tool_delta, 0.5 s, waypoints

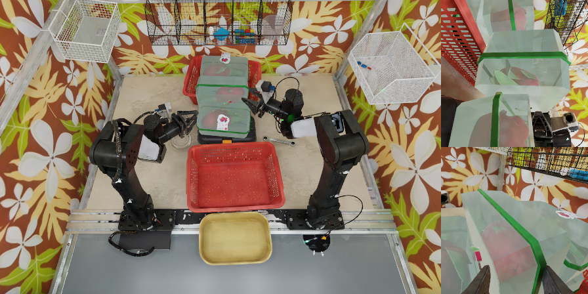R 99 696 624, -83 2 55, 54 -15 83, 49. L -109 745 561, 78 6 63, 13 -99 -7, 41. Camera 887, -1 87 49, 100 1 0

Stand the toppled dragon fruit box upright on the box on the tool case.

R499504503501495508495 L502501494504496497530
